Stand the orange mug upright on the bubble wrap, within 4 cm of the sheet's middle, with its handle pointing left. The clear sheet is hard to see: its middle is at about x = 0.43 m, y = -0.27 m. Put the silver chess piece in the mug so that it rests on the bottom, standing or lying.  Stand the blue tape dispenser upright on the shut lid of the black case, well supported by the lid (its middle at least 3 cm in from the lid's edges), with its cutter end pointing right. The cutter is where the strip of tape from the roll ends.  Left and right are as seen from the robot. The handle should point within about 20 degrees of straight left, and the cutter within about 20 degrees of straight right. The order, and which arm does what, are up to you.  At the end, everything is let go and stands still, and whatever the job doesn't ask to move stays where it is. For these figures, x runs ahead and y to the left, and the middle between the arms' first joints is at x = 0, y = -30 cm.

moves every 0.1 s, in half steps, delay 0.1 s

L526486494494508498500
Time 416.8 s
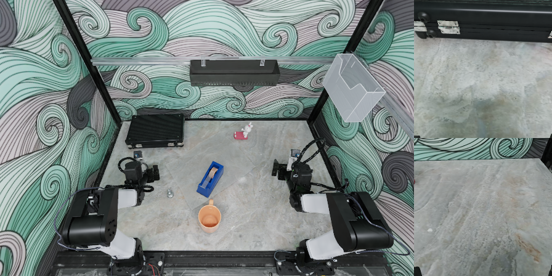C549 R594692382514538591599495487096 L429701383491556583599500511096

L552472486488514496500
L590444479478526492500
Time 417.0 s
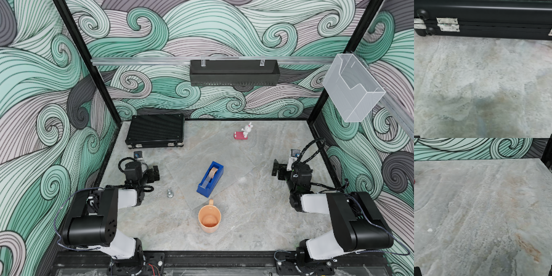C549 R594692382514538591599495487096 L431702382493559581600500509096

L618420477472534490500
L636422467464540488500
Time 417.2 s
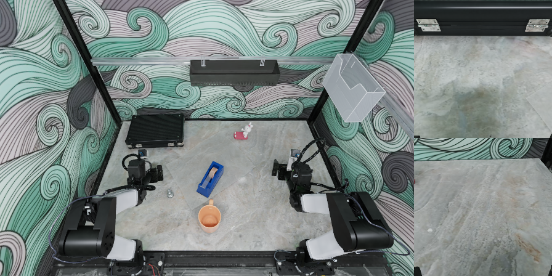C549 R594692382514538591599495487096 L440693382501560580600499500096

L644444449452542490500
L646472431442542494500
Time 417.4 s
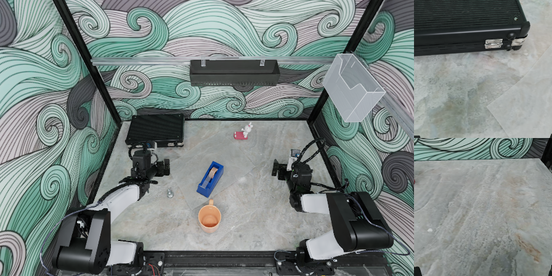C549 R594692382514538591599495487096 L453685382512564576599496488096

L649480425440542498500
L649500425440542502500
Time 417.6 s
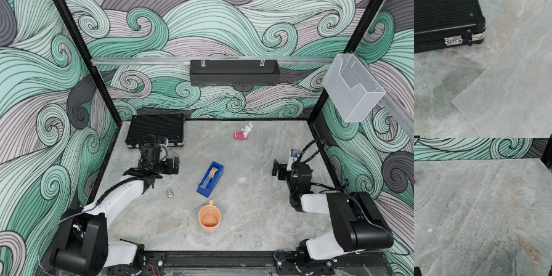C549 R594692382514538591599495487096 L466680378522571566597492475096

L649522425440542506500
L631540429444540508500
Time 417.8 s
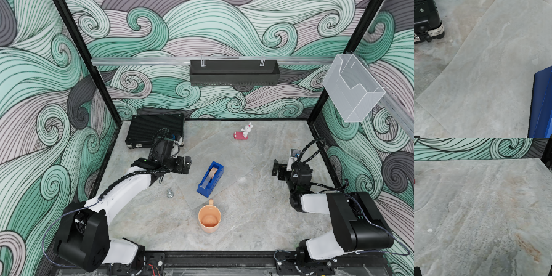C549 R594692382514538591599495487096 L480680375530579554593489464096

L616542435450536510500
L580532451462526508500
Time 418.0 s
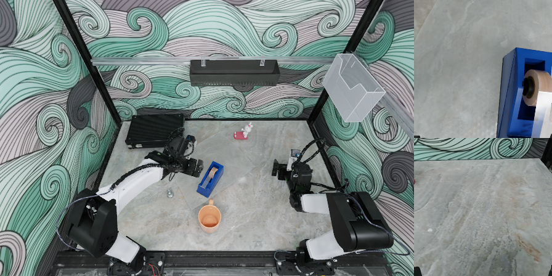C549 R594692382514538591599495487096 L491683370533586540589487455096

L558522462472518506500
L526512474482510502500
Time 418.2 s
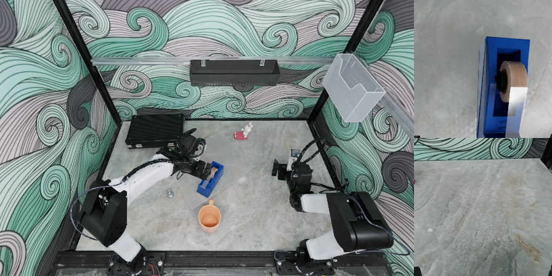C549 R594692382514538591599495487096 L497686367534589531586485451096

L512504484488504502500
L504498490492500500500
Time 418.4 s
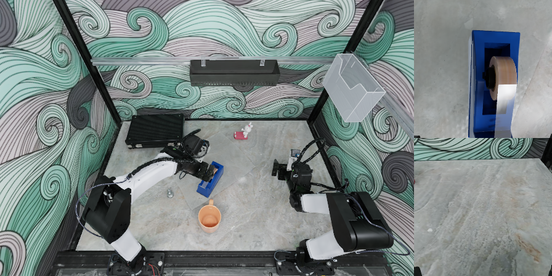C549 R594692382514538591599495487096 L497686366533590529585484450096

L504496494
L506496494
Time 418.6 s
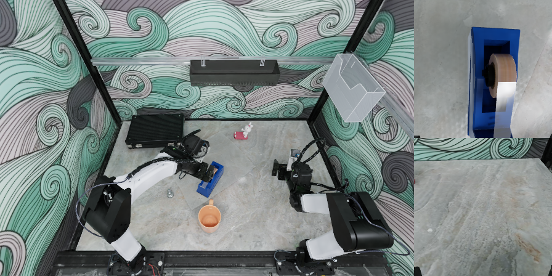C549 R594692382514538591599495487096 L497686366533590528585484450096

L506496496
L504498496
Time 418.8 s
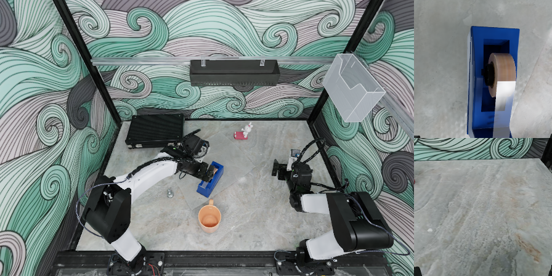C549 R594692382514538591599495487096 L497686366533590527585483451096

L502502496
L500502496
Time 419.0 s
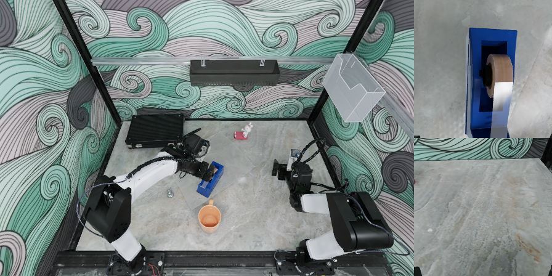C549 R594692382514538591599495487096 L498686366534590527585483451096

hold
hold
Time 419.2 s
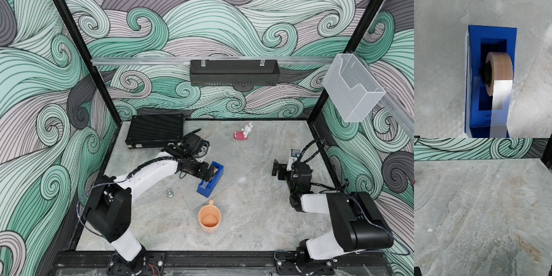C549 R594692382514538591599495487096 L498686365533591526585483451096

hold
hold
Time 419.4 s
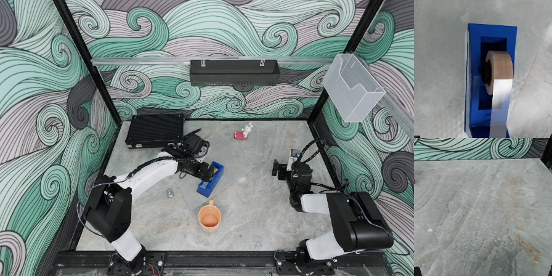C549 R594692382514538591599495487096 L498686365533591526585482451096

L514524506
L528550512
L536570518502502500500
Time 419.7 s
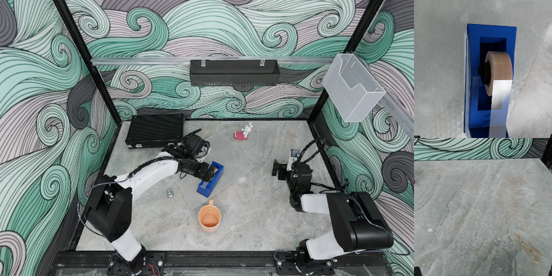C549 R594692382514538591599495487096 L500688366534591525585482451096

L532576520
L524568520
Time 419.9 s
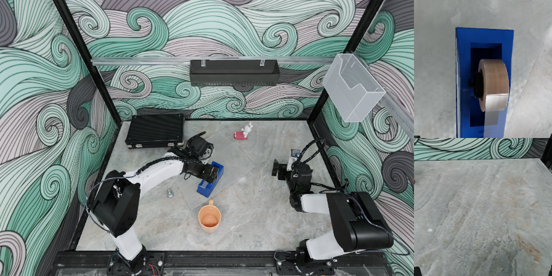C549 R594692382514538591599495487096 L503695366533591524585482450096

L518552520506498498500
L514542520506498498500
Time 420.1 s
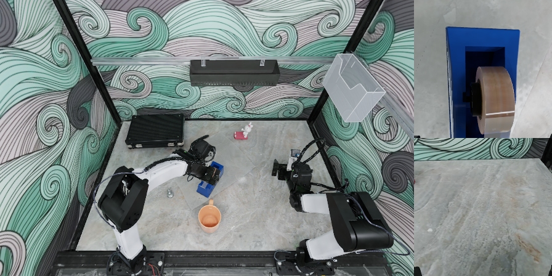C549 R594692382514538591599495487096 L505699368534591524584482450096

L510536516506498500500
L506534514
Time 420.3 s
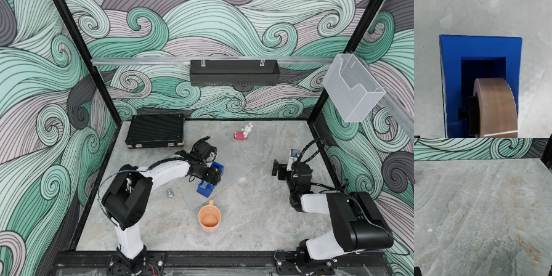C549 R594692382514538591599495487096 L506701369535591524584481450096

L504530510
L502528508
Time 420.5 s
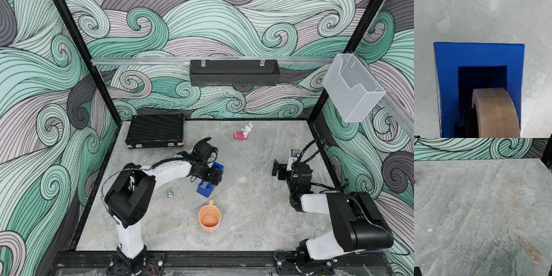C549 R594692382514538591599495487096 L507703370535590525584481449096

L500528506
L500528506
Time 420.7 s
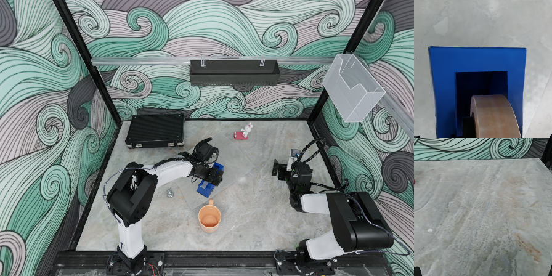C549 R594692382514538591599495487096 L508704370535590525584481449096

L498528506
L496524504
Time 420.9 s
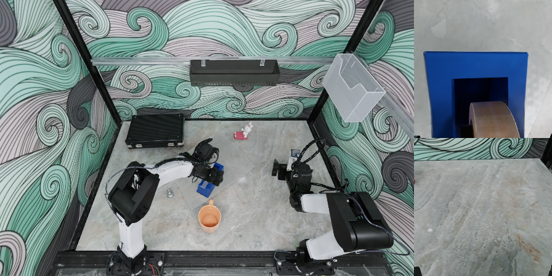C549 R594692382514538591599495487096 L508705370535590525584481449096

L494518502
L492514500
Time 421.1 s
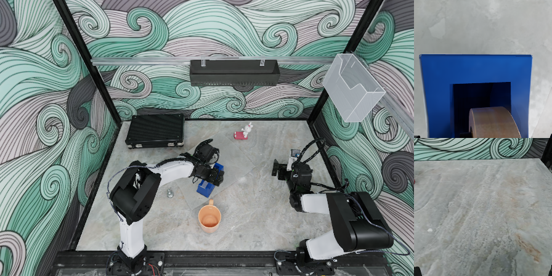C549 R594692382514538591599495487096 L509706371535590525584481449096

L492514500
L490514500
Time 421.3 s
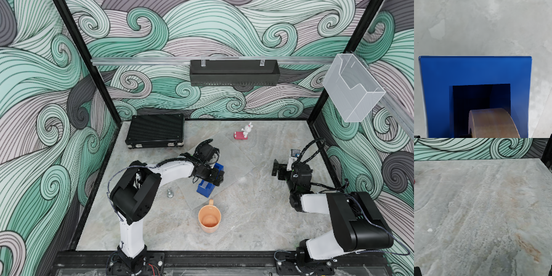C549 R594692382514538591599495487096 L509706371536590525584481449096

L490514500
L490512498
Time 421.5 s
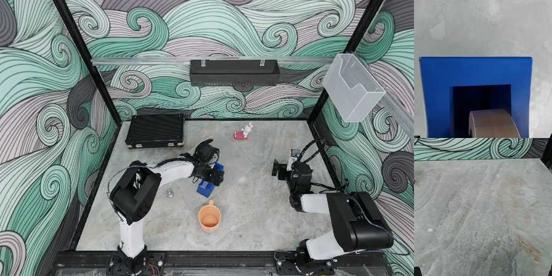C549 R594692382514538591599495487096 L508707371535590525584481449096

L494508500
L496504502
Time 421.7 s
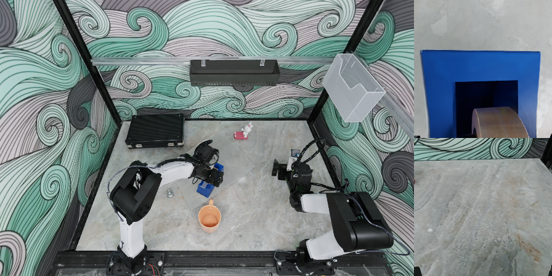C549 R594692382514538591599495487096 L508707370534590526585482450096

hold
hold
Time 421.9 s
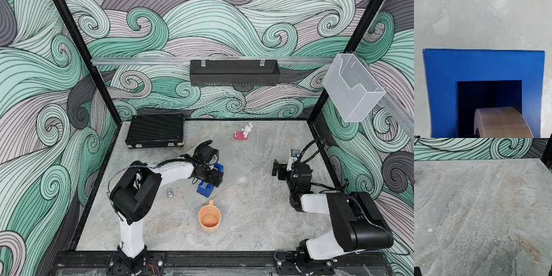C549 R594692382514538591599495487096 L508707371534590526585483450096

hold
hold
L500502498498500500460
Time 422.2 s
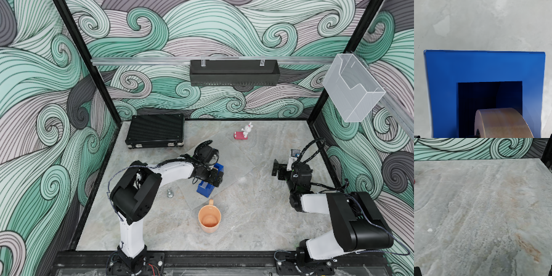C549 R594692382514538591599495487096 L508707371534590526585483450096

L500500498500500500460
L500500498500500500460
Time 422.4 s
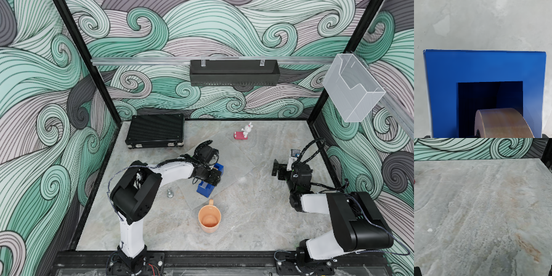C549 R594692382514538591599495487096 L507708371533591527585484450063

L502500498498500498460
L502498498498500498460
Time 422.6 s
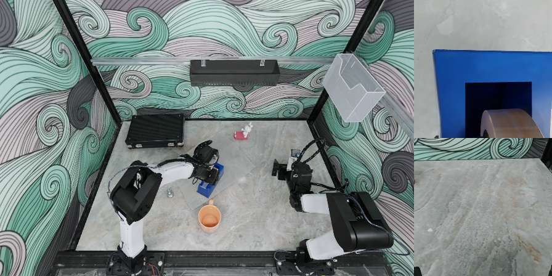C549 R594692382514538591599495487096 L507708371533590527585484450063

L502498498498500498460
L508476506
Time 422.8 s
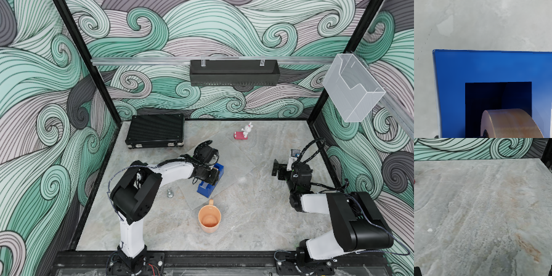C549 R594692382514538591599495487096 L507708371533591527585484450063

L516452512
R474494484494498500460 L508406516
R450488468488498502460 L500362520
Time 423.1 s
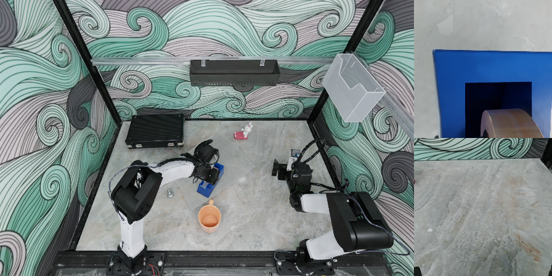C549 R593692382514539591599494487077 L507706371530592523586484451063

R412476439480496502469 L484354530506488492490
R397472419472500504489 L470358538512474490490
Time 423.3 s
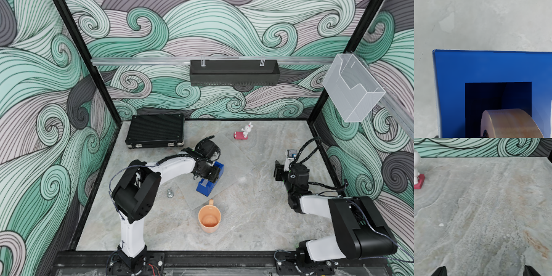C549 R585689379509540591600494492052 L507700371529594521586484452063

R389480405462504502495 L426372553514448488490
R393488401454508500500 L392376569514428488490
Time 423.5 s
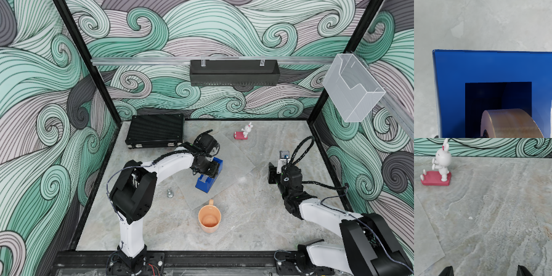C549 R572683373503544590600496499046 L503696372527594521590483459063

R401498393450512496500 L373374591518412486490
R411504387448514494500 L365370607522406486490
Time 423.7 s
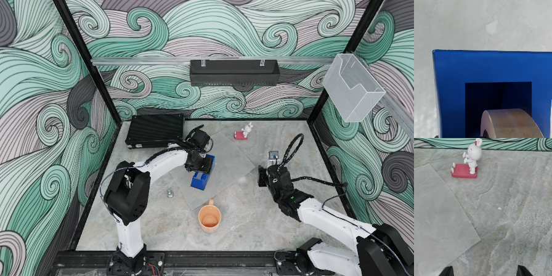C549 R558680366498553585600497503046 L493693377522595524596483479063

R415504385450516490500 L369368611526404486490
R419508387452518488500 L373370611528404486490
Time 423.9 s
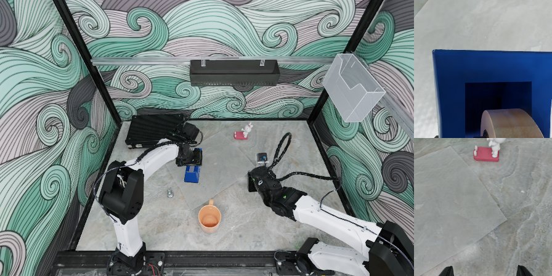C549 R547678358496562578600498506046 L482688384516594530598483503063

R417510389454516486500 L371382607528402486490
R419508389458516486500 L367396605526402488490
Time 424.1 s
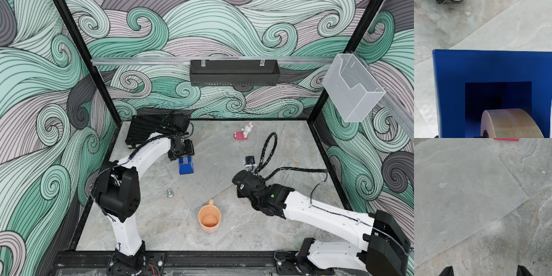C549 R535678349496571570600498508046 L473681391510592537594479526063

R417508393460516486500 L361422605524402490490
R413508395462514486500 L357438603522402492490
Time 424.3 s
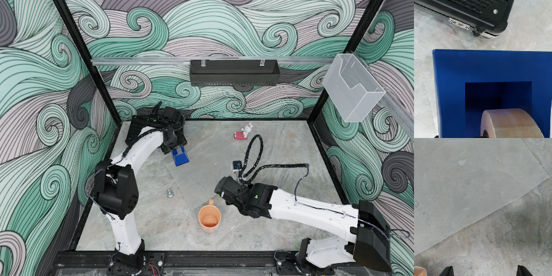C549 R524677341497577564600497509046 L463678399503591541585476547063

R409512393460510488500 L353450601524400494490
R407514393458508488500 L351450601526400494490
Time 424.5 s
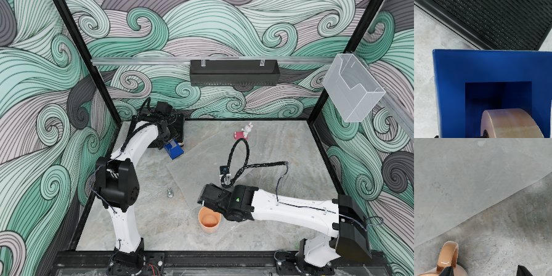C549 R513678334497582557600497509046 L453679406495591540571475566063

R415512399460506486500 L349458601530400498490
R425512407464506484500 L349466599532400500490
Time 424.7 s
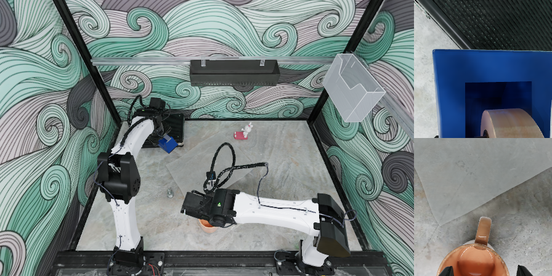C549 R501678326496587549599499510046 L442680414486591540553472580063

R457512428470506484500 L357482587534404504490
R482512444476506482500 L367494577532406506490
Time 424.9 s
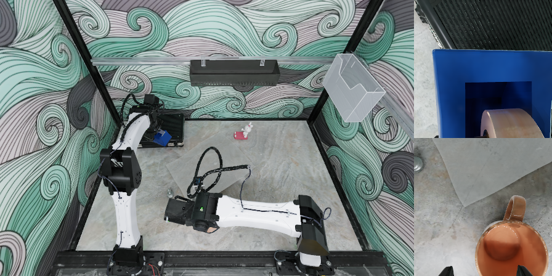C549 R493678320496590543599499511046 L432683421478589539533469589063

R510510466484506482500 L394488555528424508490
R522508480490506484500 L418476543528440510490
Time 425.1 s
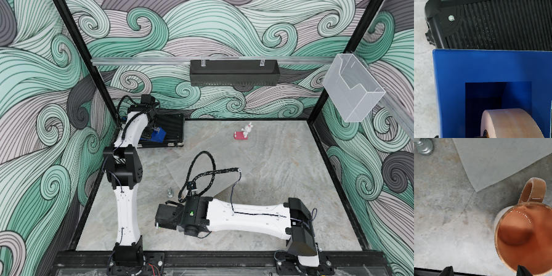C549 R491678316497592539599499511046 L424688427470588536514467593063

R528508490494504484500 L444454524524460510490
R526508492496504486500 L458438514522474512490
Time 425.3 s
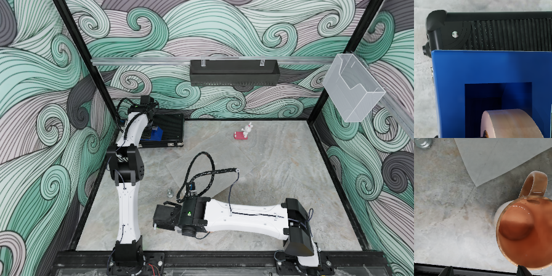C549 R491678316498593537599498511046 L422690428467588535505465593063

R522506496498504488500 L462440510518482512490
R518506496498504488500 L466440510516488512490
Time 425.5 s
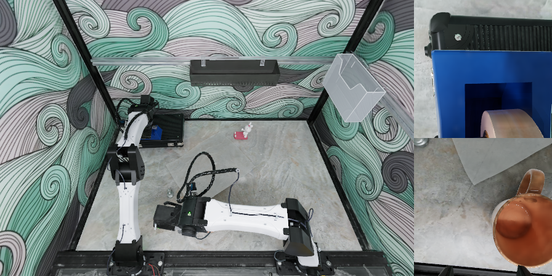C549 R492678315500593537599496510046 L422690428466588534502464593063

R516506498498502490500 L466440512516490512490
R510504498500502494500 L466440512516490514490
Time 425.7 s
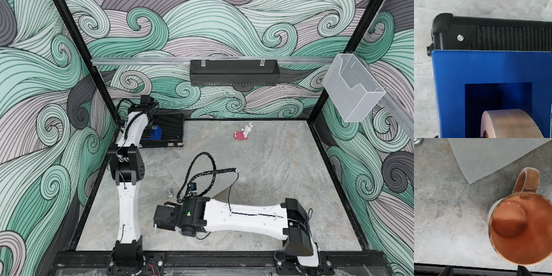C549 R493679315502593537599494509046 L422690428466587534501464593063

R508502498 L470446512516492512490
R504502500 L476460508512494510490
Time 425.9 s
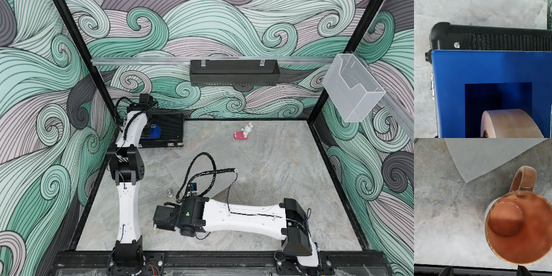C549 R494679315503593536599493509046 L419687429462585536500461592063

L488468506510498506490
L498470506508500504490
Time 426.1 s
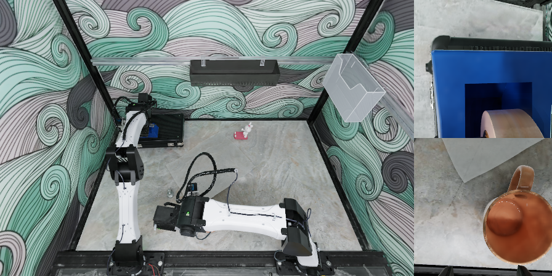C549 R494679315504593536599493508046 L417686429460584536500461592063

L504474506508500502490
L504476504506502500490
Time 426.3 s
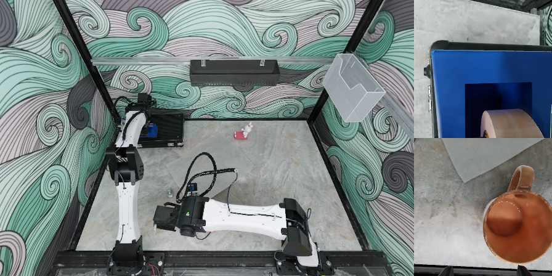C549 R494679315504593536599493508046 L417686429459584536499460592063

L504476502
L504478502
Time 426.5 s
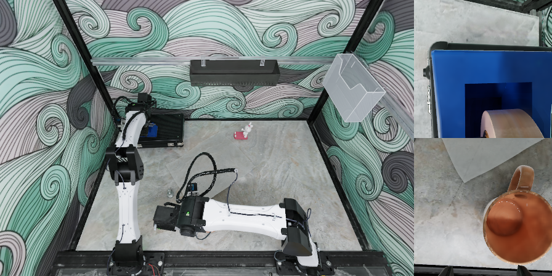C549 R494679315504593536599493508046 L417686430459584537500460592063

L504480500
L504488500
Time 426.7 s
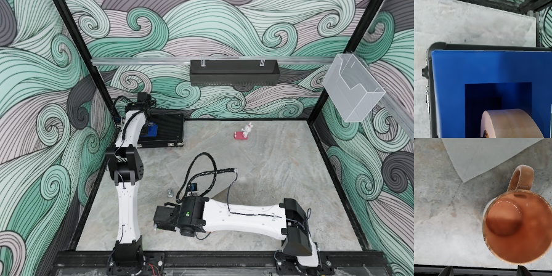C549 R494679315504593536599492508046 L417684430459583538500458591063

L502496500
L502506500
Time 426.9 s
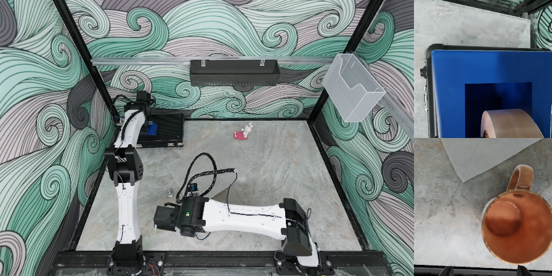C549 R494679315504593536599492508046 L417682430459582539500457590063

L502512500
L504512500
